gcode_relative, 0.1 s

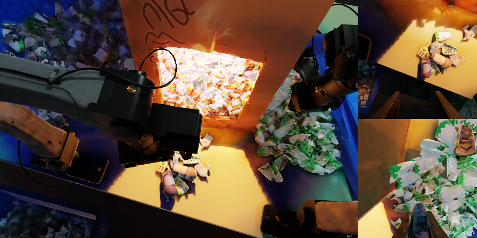R 275 -228 126, 16 17 -97, 42 -90 -9, 23. L 39 78 167, 5 -1 -100, 43 -90 3, 46. Camera -113 -30 717, 41 12 -90, 27 -96 0

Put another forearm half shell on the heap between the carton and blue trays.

T1 G91 G1 X9.5 Y1.2 Z-5.3 A-0.8 B0.9 C-1.0 S17.7
T2 G91 G1 X-2.0 Y-7.4 Z-7.6 A0.0 B0.4 C-0.3 S46.3
